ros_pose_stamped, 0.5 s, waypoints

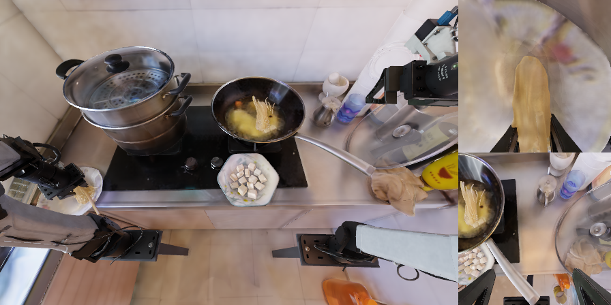R 278 -359 317, 49 0 -87, -3 -100 -1, 92. L 166 515 19, 8 9 -99, 77 -63 0, 32. Camera -25 -9 569, 53 2 -85, 2 -100 -1
right_pose: {position: {x: 0.2777, y: -0.3592, z: 0.3171}, orientation: {x: -0.968, y: 0.015, z: -0.251, w: 0.002}}
right_gripper: {position: 0.0922}
left_pose: {position: {x: 0.1660, y: 0.5147, z: 0.0192}, orientation: {x: -0.903, y: -0.427, z: -0.053, w: 0.023}}
left_gripper: {position: 0.0320}

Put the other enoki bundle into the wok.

right_pose: {position: {x: 0.2778, y: -0.3592, z: 0.3172}, orientation: {x: -0.968, y: 0.015, z: -0.251, w: 0.002}}
left_pose: {position: {x: 0.1677, y: 0.5165, z: 0.0813}, orientation: {x: -0.902, y: -0.427, z: -0.056, w: 0.028}}
left_gripper: {position: 0.0307}
